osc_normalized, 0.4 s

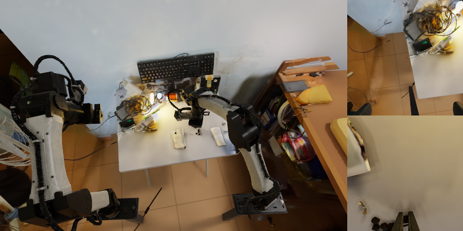R 385 -77 14, -1 -2 -100, 97 -25 -1, 7. L 275 355 301, 47 -1 -88, 1 -100 2, 94. Camera -106 37 848, 56 0 -83, -3 -100 -2

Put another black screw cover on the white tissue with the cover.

[-0.041, 0.134, 0.168, 0.002, -0.011, -0.242, 0.92, 0.000, 0.000, 0.000, 0.000, 0.000, 0.000, -1.00]
